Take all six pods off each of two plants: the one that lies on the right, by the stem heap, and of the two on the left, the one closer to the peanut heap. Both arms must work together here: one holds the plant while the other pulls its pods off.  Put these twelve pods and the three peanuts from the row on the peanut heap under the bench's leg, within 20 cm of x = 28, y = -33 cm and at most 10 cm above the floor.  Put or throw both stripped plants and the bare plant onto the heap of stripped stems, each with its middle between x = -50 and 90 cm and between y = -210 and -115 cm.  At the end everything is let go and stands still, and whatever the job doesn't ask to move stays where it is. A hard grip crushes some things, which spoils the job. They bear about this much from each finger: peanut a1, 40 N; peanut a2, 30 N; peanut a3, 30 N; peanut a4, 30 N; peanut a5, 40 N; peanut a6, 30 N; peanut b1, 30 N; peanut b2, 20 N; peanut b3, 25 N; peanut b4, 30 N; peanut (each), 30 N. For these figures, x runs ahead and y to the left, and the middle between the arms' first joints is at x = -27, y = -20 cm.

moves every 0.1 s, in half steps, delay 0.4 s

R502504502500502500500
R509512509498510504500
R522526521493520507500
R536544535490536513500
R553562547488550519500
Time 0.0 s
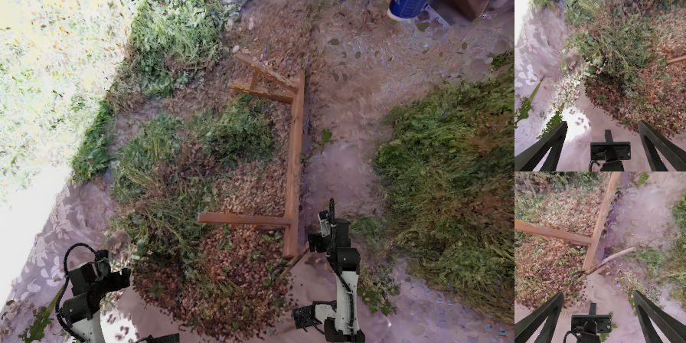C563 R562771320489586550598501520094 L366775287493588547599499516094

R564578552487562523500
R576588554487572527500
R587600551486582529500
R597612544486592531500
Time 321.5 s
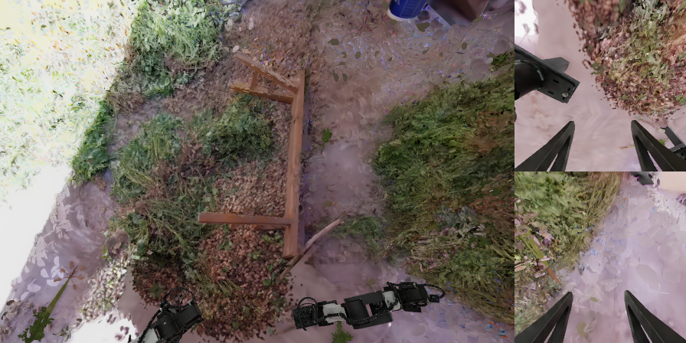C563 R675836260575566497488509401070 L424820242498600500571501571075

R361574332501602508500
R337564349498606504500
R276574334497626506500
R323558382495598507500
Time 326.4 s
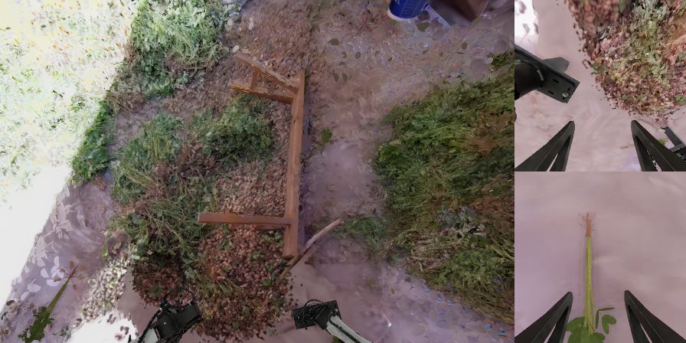C563 R582879190470570435409498541070 L424820242498600500571501571075

R524520489501492494500
R524518489501494494500
R524518489501494494500
R521520492503494494500
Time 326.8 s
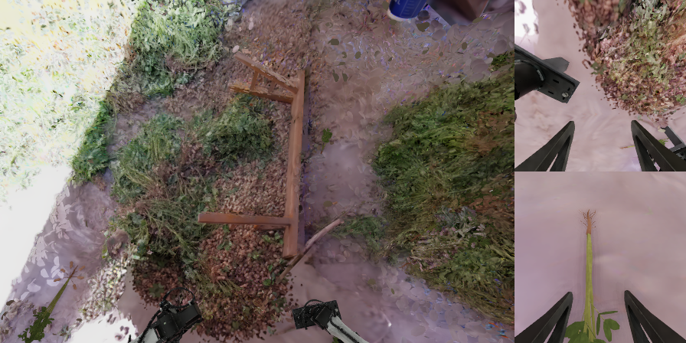C563 R582882189470569435408498540070 L424820242498600500571501571075

R500500500500500500500
R500500500500500500500
hold
hold
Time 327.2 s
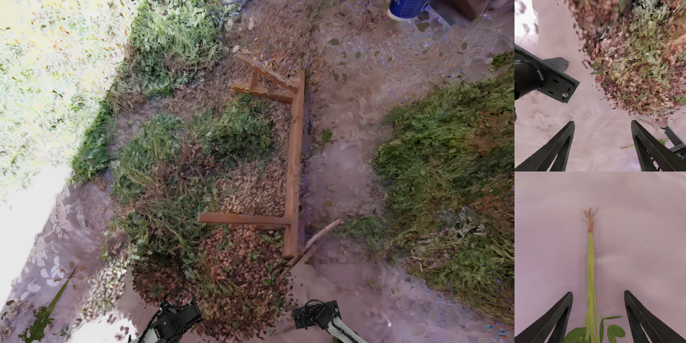C563 R583883188471568433408500540070 L424820242498600500571501571075

R502500500502500500460
R502500498502500500460
R502500500502500500460
R502500498500498500467
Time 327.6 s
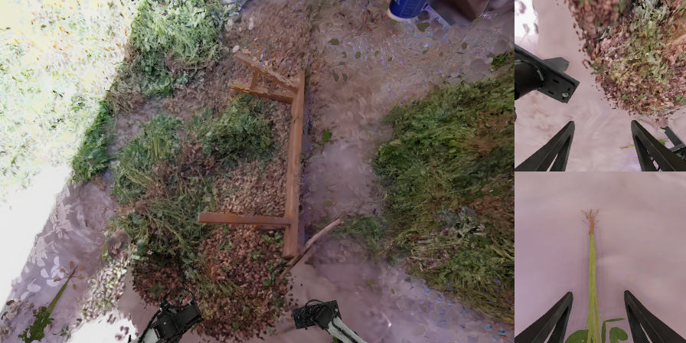C563 R583884188471568432408501540070 L424820242498600500571501571075

R502500498500498500468
R504500498500498500468
R504500498500498500468
R502486500
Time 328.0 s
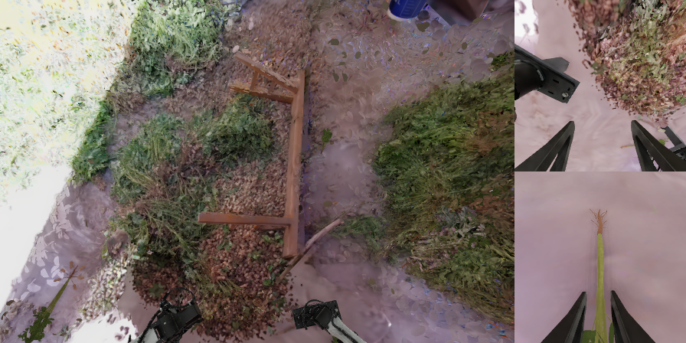C563 R583884188471568432409501540032 L424820242498600500571501571075

R502474500
R504436498
R502406498
R500406502
R493428509505500505490
R484472518511500511490
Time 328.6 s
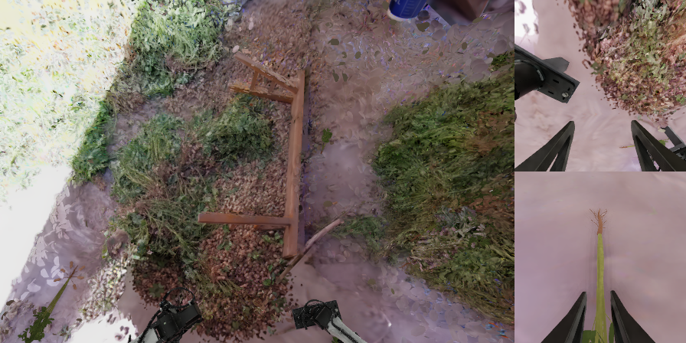C563 R584881187471568432409501540032 L424820242498600500571501571075

R479496524513500512490
R484506518511498509490
R491502511505498505490
R497500506
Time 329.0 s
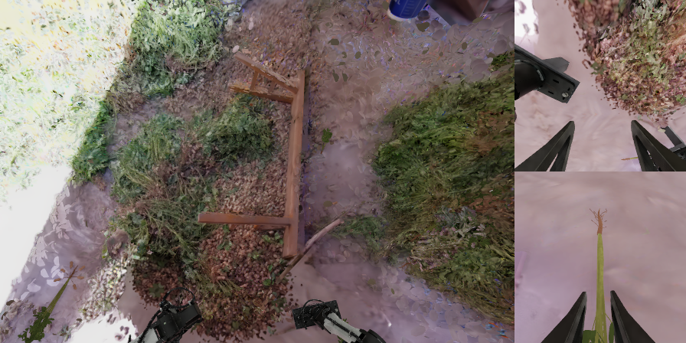C563 R586866185474565429409508540032 L424820242498600500571501571075

hold
hold
hold
hold
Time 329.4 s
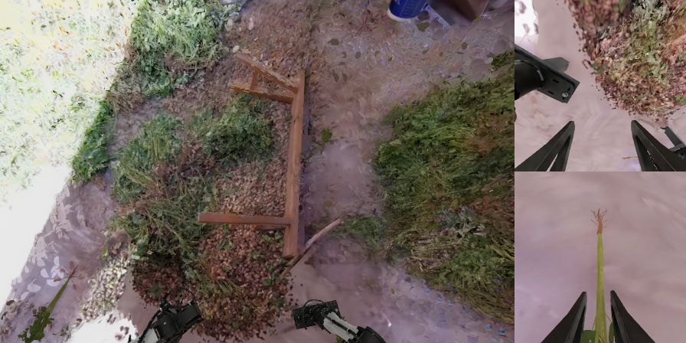C563 R583866188471568433409501540032 L424820242498600500571501571075

hold
hold
hold
R508500497
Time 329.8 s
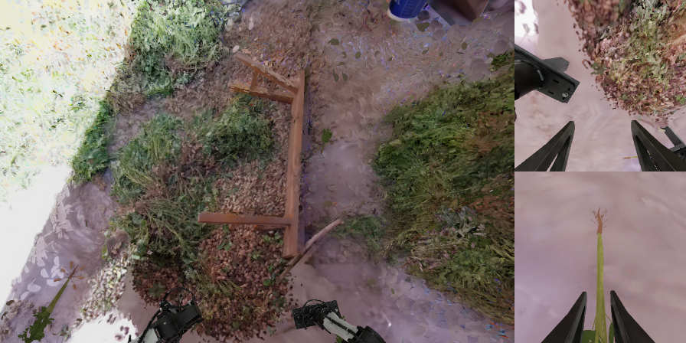C563 R583866188471568433409501540032 L424820242498600500571501571075

R525502491500494496490
R553502478501488494490
R591502465499478490490
R632504458500468486490
R660508461502460486490
R683512470506452487490
R706510481508446487490
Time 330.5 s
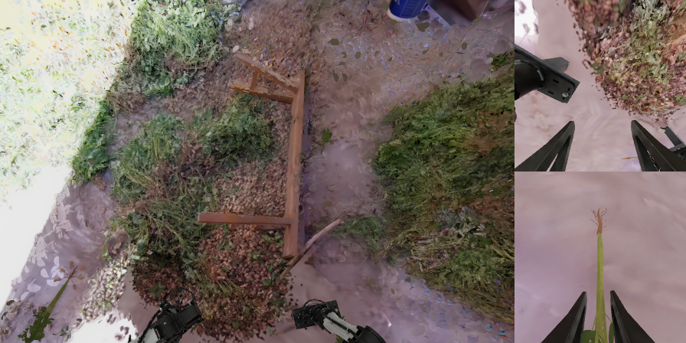C563 R586866187473568432407501538032 L424820242498600500571501571075

R728506495506440485490
R748502518506434485490
R761498544506428485490
R771490571504424482490
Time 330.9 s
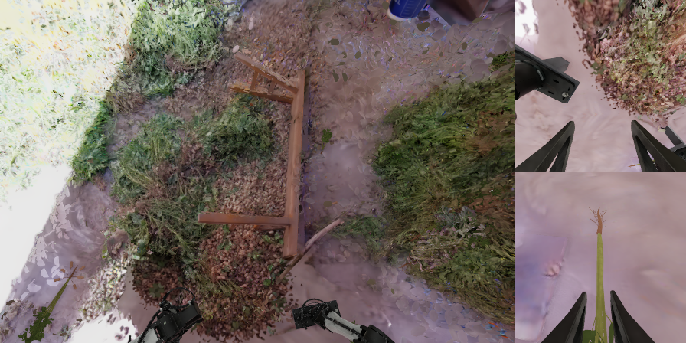C563 R611864180494568427402510518032 L424820242498600500571501571075

R774482598502420482490
R770476630502418480490
R681490599501442488490
R673484620501440488490
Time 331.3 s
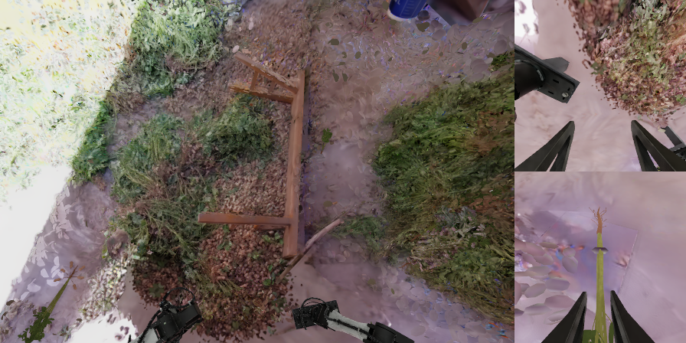C563 R651861182526566430403520484032 L424820242498600500571501571075

R677478648500434486490
R709460689496424479490
R656468656498440482490
R640464678498438482490
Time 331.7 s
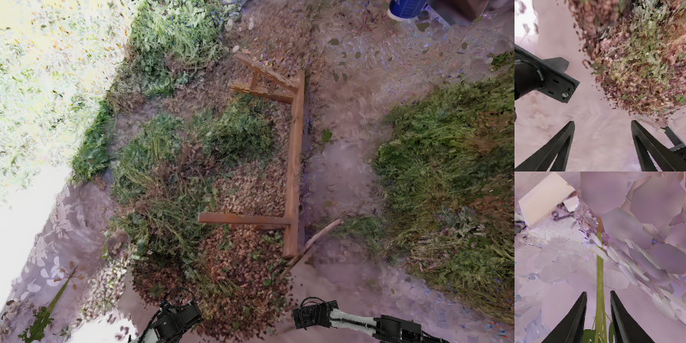C563 R689854199557561444419529449032 L424820242498600500571501571075

R626464689496436481490
R635452714495430475490
R622440742495426471490
R596438755495426471490
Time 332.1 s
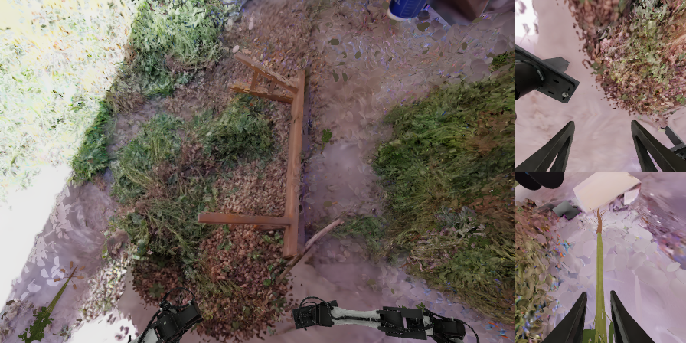C563 R715846225577554465442534426032 L424820242498600500571501571075

R570444738495432473490
R550454705495442475490
R533464673497450477490
R521472644496458481490
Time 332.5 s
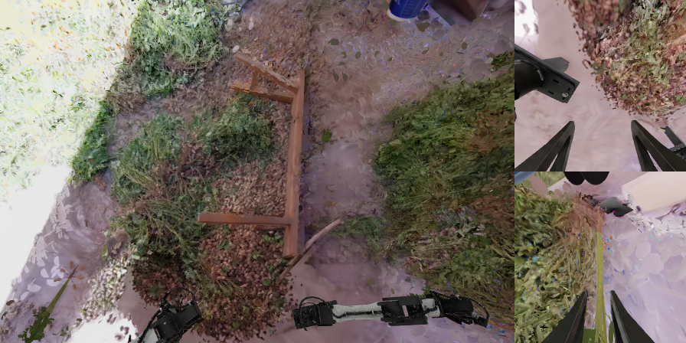C563 R732838249588545485467535412032 L424820242498600500571501571075

R515480613498466484490
R513488578500474486490
R513496546501482490490
R511506529503488492490
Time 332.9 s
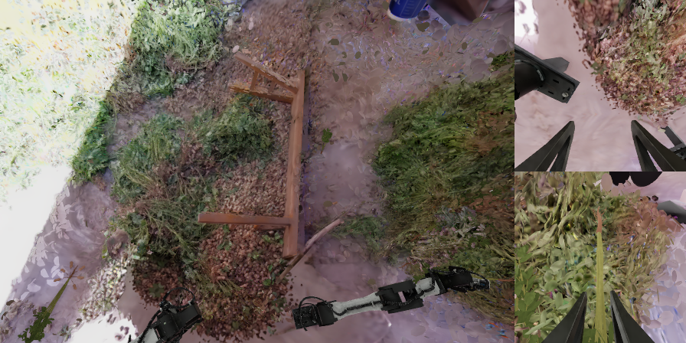C563 R740827288593534515503534406032 L424820242498600500571501571075

R511506524505490493490
R511506522505492493490
R511506522505492493490
R511504522505492493490
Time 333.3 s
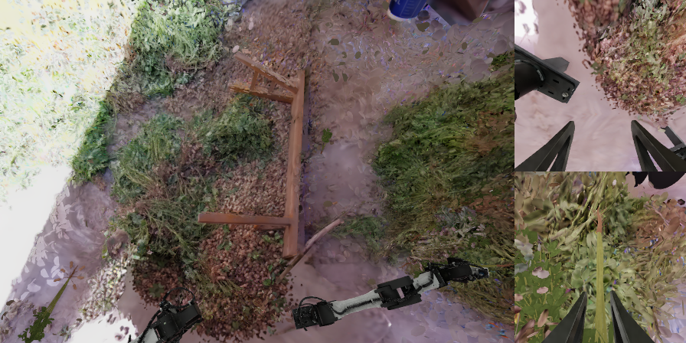C563 R740824296592531522512532406032 L424820242498600500571501571075

R508502519505492493490
R506492515503494492490
R505482511503496490490
R505476507503498490490
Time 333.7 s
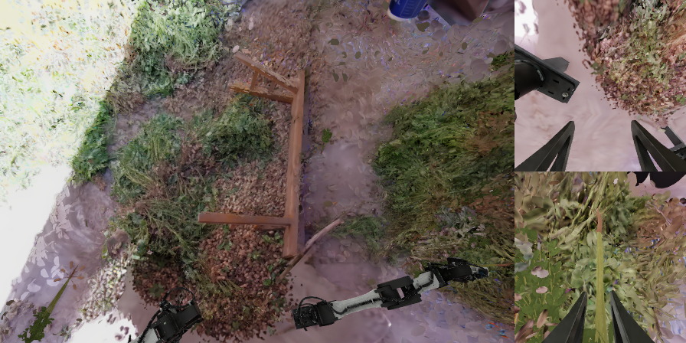C563 R741825297592531524513532406032 L424820242498600500571501571075

R503482504503500494490
R502490500
R500496500
hold
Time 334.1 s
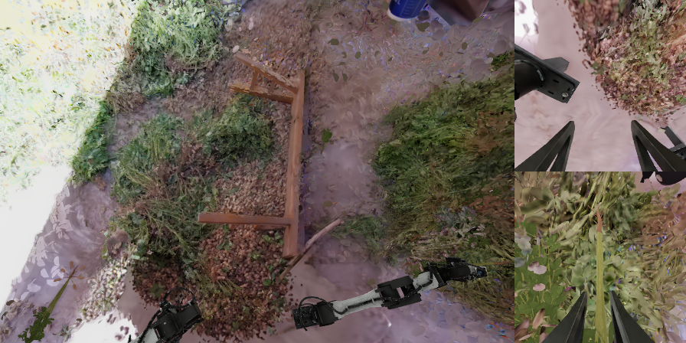C563 R741827299592530527516533407032 L424820242498600500571501571075

hold
hold
R500502498500500502540
R500502498500500500540
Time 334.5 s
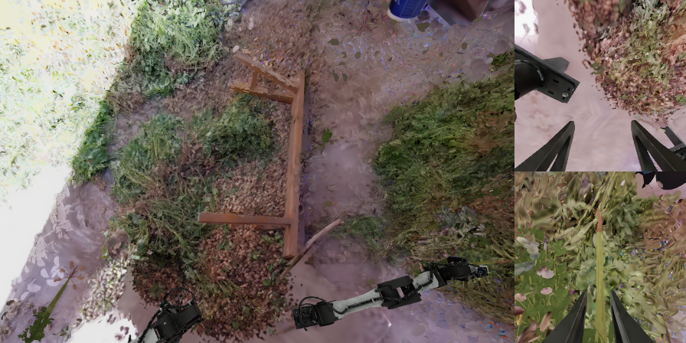C563 R742825299592527527517533407032 L424820242498600500571501571075

R500502498500500500540
R498502498500500502521
R498502498500500502516
R498504498500500502507
hold
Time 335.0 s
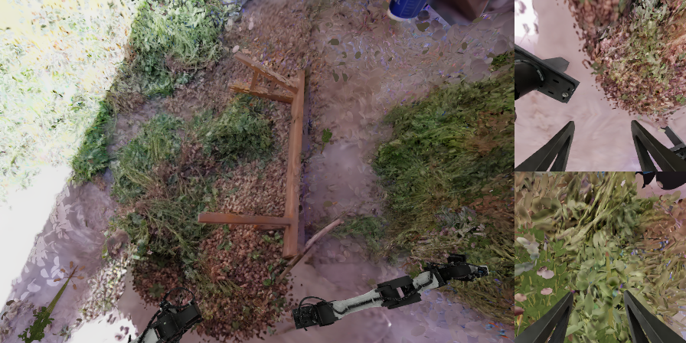C563 R742825299592527527517533407071 L424820242498600500571501571075

hold
hold
R489494495
R477486491
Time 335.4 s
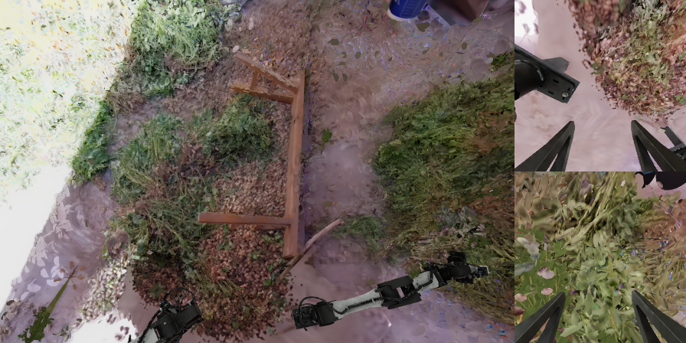C563 R742825299592527527517533407090 L424820242498600500571501571075

R446460483
R420414476
R409354473504500486500
R444344483507500477500
R442346483507500477500
R444392483504500484500
R434434480
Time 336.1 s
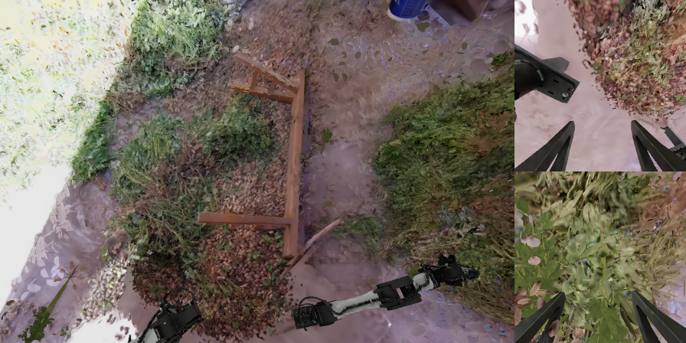C563 R733833297589538526514532406090 L424820242498600500571501571075

R459448487501500494500
R477458493501500492500
R488468497501500494500
R490474497
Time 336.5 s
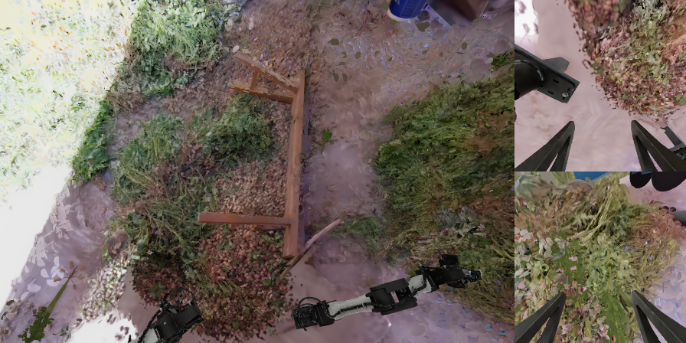C563 R723813294592530527517533407090 L424820242498600500571501571075

R490472497
R490472497
R492474497
R496478498
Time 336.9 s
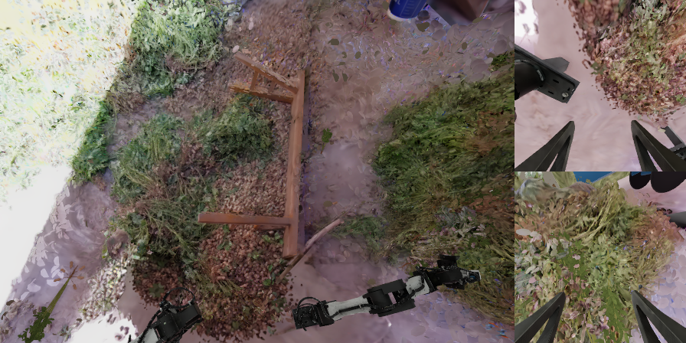C563 R719810293592530527517533407090 L424820242498600500571501571075

R498488498
hold
R500506500
hold
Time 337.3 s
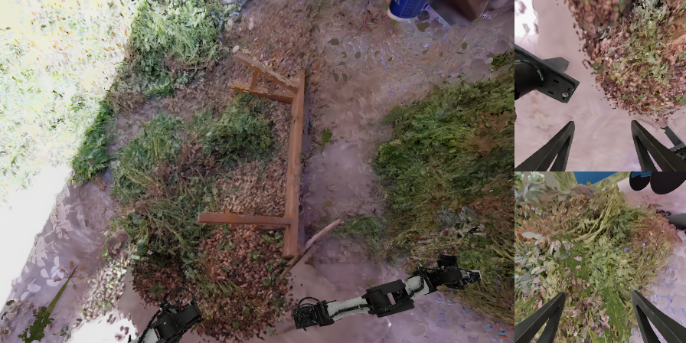C563 R718808293592529527517533407090 L424820242498600500571501571075

hold
hold
hold
hold
